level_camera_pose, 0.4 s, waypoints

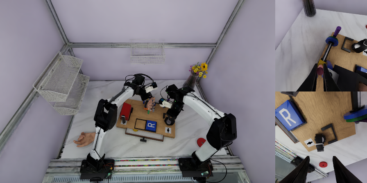R 247 737 399, 0 100 -1, 61 1 79, 55. L 110 735 560, 70 69 19, 26 1 -97, 15. Camera 883, 1 77 63, 100 -1 0
R562684350500600499561501579055 L528684390570569519526501403015

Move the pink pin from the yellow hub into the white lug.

L528676390570569519526501403000
